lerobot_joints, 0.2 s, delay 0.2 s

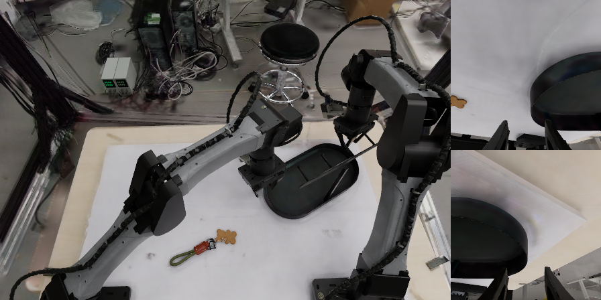R joints -7 132 113 -86 9 -34, 382 -381 65, -27 -13 -96, 48 -88 -2, 40. L joints -55 150 146 -88 16 -83, 244 -115 68, -24 -13 -96, 48 -88 0, 40. Camera -24 -6 706, 52 -2 -85, -3 -100 0
{"right_j1.pos": -6.8, "right_j2.pos": 132.2, "right_j3.pos": 113.2, "right_j4.pos": -85.6, "right_j5.pos": 9.1, "right_j6.pos": -34.3, "right_grip.pos": 43, "left_j1.pos": -54.7, "left_j2.pos": 149.5, "left_j3.pos": 145.8, "left_j4.pos": -88.3, "left_j5.pos": 15.8, "left_j6.pos": -83.0, "left_grip.pos": 43}

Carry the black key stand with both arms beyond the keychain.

{"right_j1.pos": -6.8, "right_j2.pos": 132.2, "right_j3.pos": 113.2, "right_j4.pos": -85.5, "right_j5.pos": 9.1, "right_j6.pos": -34.3, "right_grip.pos": 43, "left_j1.pos": -54.7, "left_j2.pos": 149.2, "left_j3.pos": 145.0, "left_j4.pos": -88.2, "left_j5.pos": 15.8, "left_j6.pos": -82.9, "left_grip.pos": 43}
